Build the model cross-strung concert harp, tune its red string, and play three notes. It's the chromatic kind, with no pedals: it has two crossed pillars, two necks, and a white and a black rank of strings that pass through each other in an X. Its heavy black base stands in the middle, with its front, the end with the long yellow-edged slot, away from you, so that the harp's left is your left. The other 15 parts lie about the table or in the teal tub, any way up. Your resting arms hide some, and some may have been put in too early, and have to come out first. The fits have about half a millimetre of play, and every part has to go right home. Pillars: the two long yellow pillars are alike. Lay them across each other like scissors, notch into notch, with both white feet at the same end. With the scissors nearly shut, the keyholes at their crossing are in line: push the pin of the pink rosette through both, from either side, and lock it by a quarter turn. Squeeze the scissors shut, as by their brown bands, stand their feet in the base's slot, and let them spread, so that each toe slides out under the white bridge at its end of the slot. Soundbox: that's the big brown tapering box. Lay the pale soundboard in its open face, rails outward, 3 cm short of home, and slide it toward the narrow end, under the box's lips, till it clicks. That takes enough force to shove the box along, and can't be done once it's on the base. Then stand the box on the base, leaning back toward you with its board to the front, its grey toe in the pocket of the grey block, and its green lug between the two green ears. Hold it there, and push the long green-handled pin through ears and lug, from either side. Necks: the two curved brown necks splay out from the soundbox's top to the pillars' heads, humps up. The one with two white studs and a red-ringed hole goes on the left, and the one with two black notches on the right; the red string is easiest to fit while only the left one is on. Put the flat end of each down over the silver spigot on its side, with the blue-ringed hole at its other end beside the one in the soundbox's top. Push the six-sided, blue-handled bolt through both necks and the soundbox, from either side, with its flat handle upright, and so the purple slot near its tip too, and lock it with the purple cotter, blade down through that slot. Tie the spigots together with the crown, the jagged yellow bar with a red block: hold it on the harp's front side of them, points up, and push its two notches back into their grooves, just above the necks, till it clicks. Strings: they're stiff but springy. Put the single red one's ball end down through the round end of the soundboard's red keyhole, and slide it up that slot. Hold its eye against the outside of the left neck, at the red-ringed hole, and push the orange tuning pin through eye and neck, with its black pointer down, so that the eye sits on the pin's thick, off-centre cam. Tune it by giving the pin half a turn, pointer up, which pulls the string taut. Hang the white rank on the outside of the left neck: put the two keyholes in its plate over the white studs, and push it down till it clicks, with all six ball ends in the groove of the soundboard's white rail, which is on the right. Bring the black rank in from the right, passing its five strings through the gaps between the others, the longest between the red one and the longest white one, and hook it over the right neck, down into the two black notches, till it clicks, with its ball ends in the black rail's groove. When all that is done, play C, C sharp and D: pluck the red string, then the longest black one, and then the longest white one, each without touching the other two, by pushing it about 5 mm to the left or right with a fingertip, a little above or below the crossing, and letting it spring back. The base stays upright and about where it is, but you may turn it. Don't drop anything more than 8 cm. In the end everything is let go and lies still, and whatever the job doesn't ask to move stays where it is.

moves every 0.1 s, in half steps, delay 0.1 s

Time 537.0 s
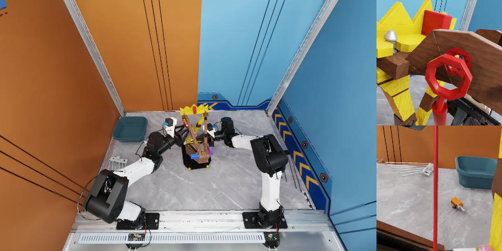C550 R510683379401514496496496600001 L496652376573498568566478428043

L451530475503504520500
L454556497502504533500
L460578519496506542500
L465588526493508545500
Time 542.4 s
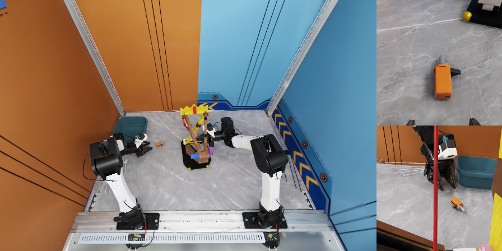C550 R510683379401514496496496600001 L440709387578544544548500412044

L513504519501494515500
L507500519502492512500
L511502517502492512500
L517506517503494509500
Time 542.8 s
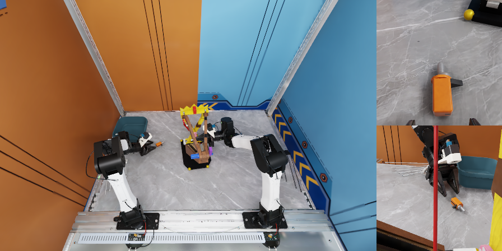C550 R510683379401514496496496600001 L443710389577547543548501413044

L516508515503496509500
L512508517503494508500
L507510514503494508500
L510514511500494506500
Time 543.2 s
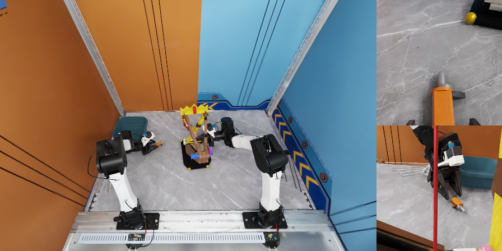C550 R510683379401514496496496600001 L446710391576547544548503412044

L512518509498496507500
L513522506498496507500
L508522505496496508500
L503520503498496507500
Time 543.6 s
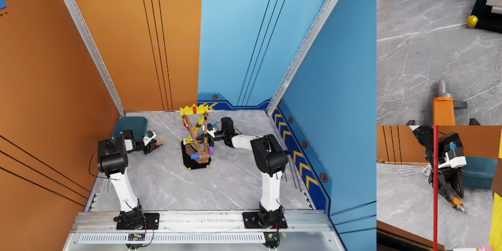C550 R510683379401514496496496600001 L449711392577547544548503412044

L499516503498496507500
L497514503498494507500
L497514503498494507500
L497514503498496507500
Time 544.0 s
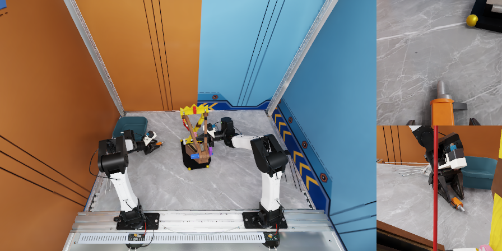C550 R510683379401514496496496600001 L449711392576548544548503412044

L498512501499496504500
L500508500
L500506500
hold
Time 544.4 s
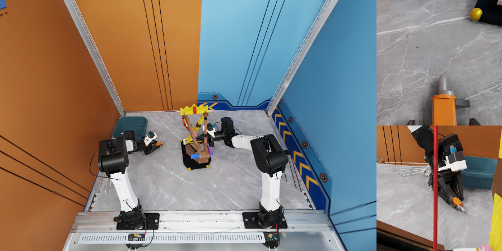C550 R510683379401514496496496600001 L449713392574550545550504413044

hold
hold
hold
hold
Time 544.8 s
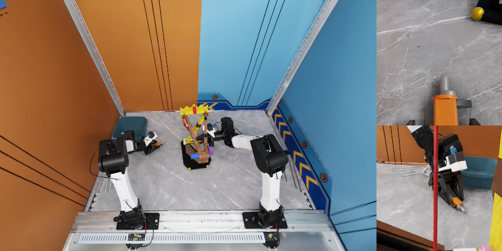C550 R510683379401514496496496600001 L449713393574550545550504414044

L502500499500500500460
L502500499500502500460
L502500499500500500477
L499500498500500500483
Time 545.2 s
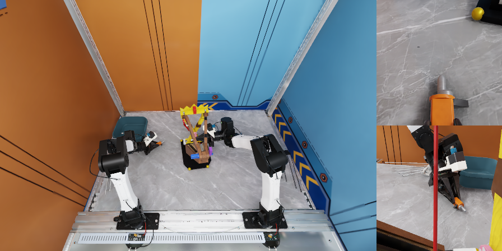C550 R510683379401514496496496600001 L449713393574550545550504414018

L499500498500500500483
L499500498500500500483
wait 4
L501480496497500499490
L502460493496502499490
L503434497503502503490
L504410505513504506490
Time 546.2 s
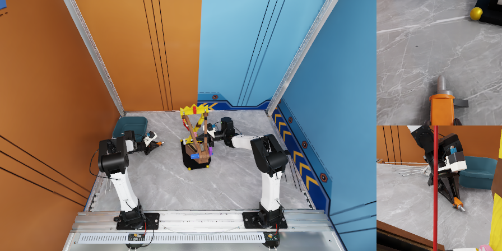C550 R510683379401514496496496600001 L449713392574550544550502413018

L507398514530506512490
L511398519540510517490
L519404517546512522490
L521408511549512525490
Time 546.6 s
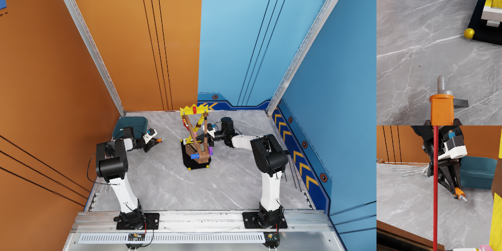C550 R510683379401514496496496600001 L450702392574550546547512413018

L524408506554512525490
L524404506556512526490
L524400506558510526490
L524398506560510525490
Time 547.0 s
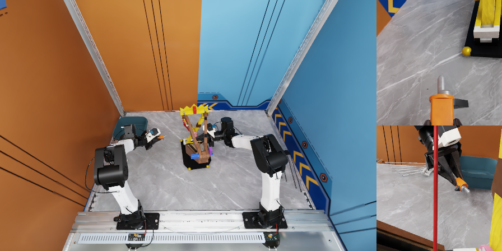C550 R510683379401514496496496600001 L455692391572547551539534414018

L522398503562508524490
L522396501562508524490
L522394496562508524490
L522390496564508524490
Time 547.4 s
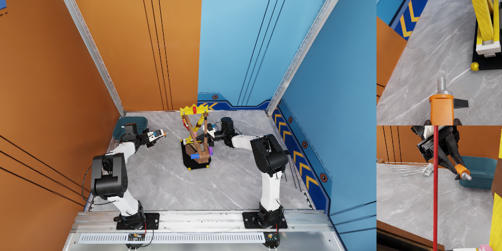C550 R510683379401514496496496600001 L460681389571542557530556423018

L522390490564506524490
L523392487565504521490
L521390482565504521490
L520388480567504520490
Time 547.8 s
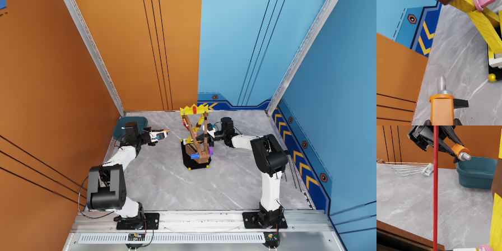C550 R510683379401514496496496600001 L464671386570535562521574436018

L519386476566502518490
L520386474566502518490
L520386467566500517490
L517384464568500516490
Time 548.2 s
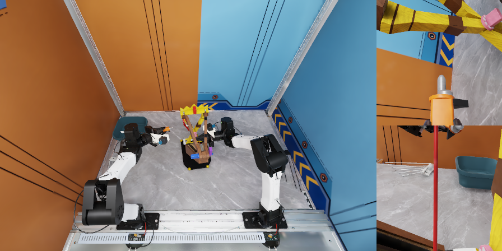C550 R510683379401514496496496600001 L469658380570523567510590459018

L513390461564498513490
L513394459562498512490
L511406466555496510490
L507414472550494507490
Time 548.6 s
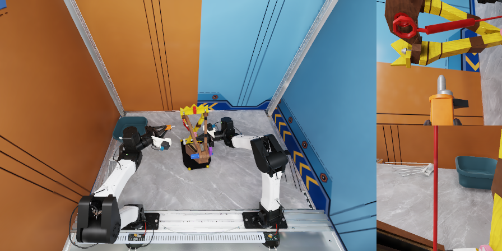C550 R510683379401514496496496600001 L473648373571511569503598482018

L512430487537492503490
L516444496528492500490
L517452500523492500490
L510456505521492499490
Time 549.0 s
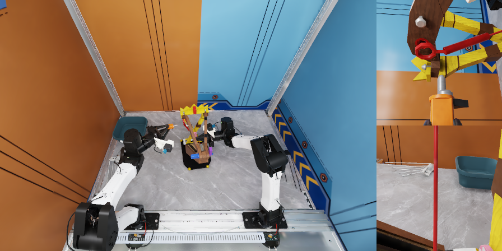C550 R510683379401514496496496600001 L477643370572505570500600493018

L508458505518494498490
L507460508516494498490
L509462507514496497490
L511460507514496497490
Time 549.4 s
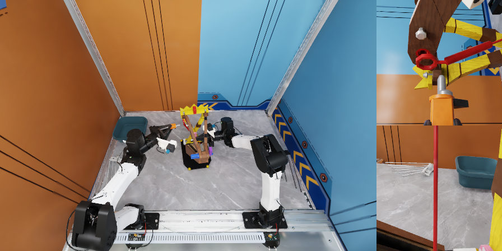C550 R510683379401514496496496600001 L480643370572504570500600494018

L506456506516496496490
L500452506518494496490
L496450506518494496490
L495450504518494496490
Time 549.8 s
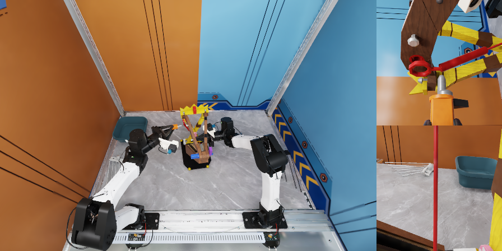C550 R510683379401514496496496600001 L481644371572505570499600493018

L495450504518496496490
L495450504518496496490
L497454503516496496490
L496462501512498498490
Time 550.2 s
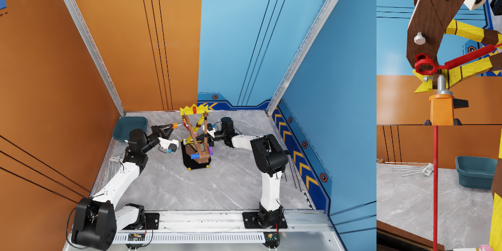C550 R510683379401514496496496600001 L481642371571502570500600496018

L498474501508498499490
L499486498
L499496498
hold
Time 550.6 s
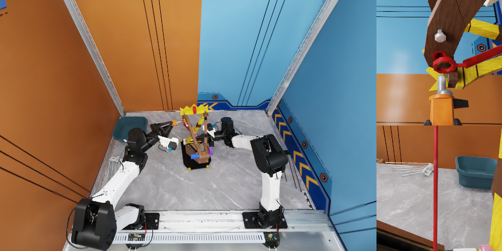C550 R510683379401514496496496600001 L481638372570499571501600501018

hold
hold
hold
hold
